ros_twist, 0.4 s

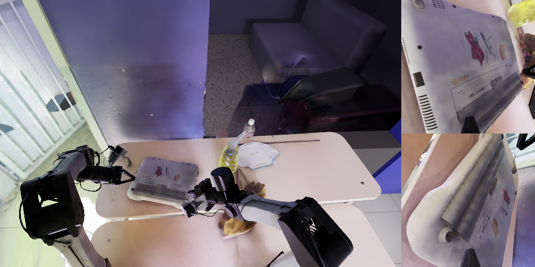R 290 1 55, 39 73 -55, 58 27 77, 0. L 352 232 71, 18 -78 -59, -39 -61 69, 0. Camera -92 -4 800, 68 -5 -73, -5 -100 2

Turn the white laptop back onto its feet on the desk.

right_twist: {linear: {x: -0.003, y: 0.001, z: -0.016}, angular: {x: 0.00, y: 0.00, z: 0.00}}
right_gripper: {position: 0.000}
left_twist: {linear: {x: -0.004, y: 0.002, z: -0.030}, angular: {x: -0.02, y: 0.03, z: 0.01}}
left_gripper: {position: 0.000}
